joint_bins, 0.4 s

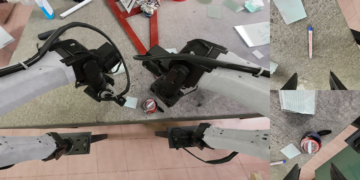R joints 44 83 70 -78 0 95, 169 -131 137, -2 0 -100, -76 -64 1, 50. L joints -43 93 74 -71 0 84, 209 107 111, 0 1 -100, -80 60 0, 49. Camera 45 -8 557, 36 -4 -93, -5 -100 2

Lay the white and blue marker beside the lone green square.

128 128 129 128 128 128 139 128 128 128 128 127 128 140
